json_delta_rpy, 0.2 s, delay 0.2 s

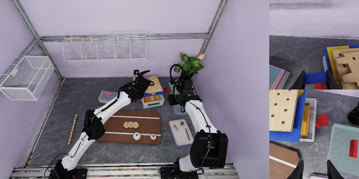R 399 -303 163, 62 16 -77, 24 -97 -1, 41. L 510 -75 182, 87 9 -49, 8 -100 -4, 35. Camera -118 -63 881, 64 -1 -77, -2 -100 -1

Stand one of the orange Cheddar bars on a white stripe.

{"left": {"position": {"x": -0.1, "y": -0.4, "z": 0.3}, "grip": 0.00}}
